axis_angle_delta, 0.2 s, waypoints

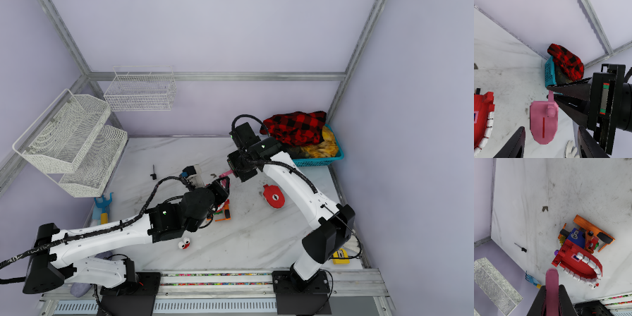R 324 -65 266, 35 35 -87, -72 -48 -49, 11. L 252 -24 296, 85 -40 -34, -1 -66 75, 50. Camera -105 -70 883, 62 -1 -79, -1 -100 1

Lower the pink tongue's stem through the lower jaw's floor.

right gripper: 0.0
left position: 0.7 -0.4 -1.3; rotation: 0.65 0.04 -0.76 1.6; gripper: 5.0
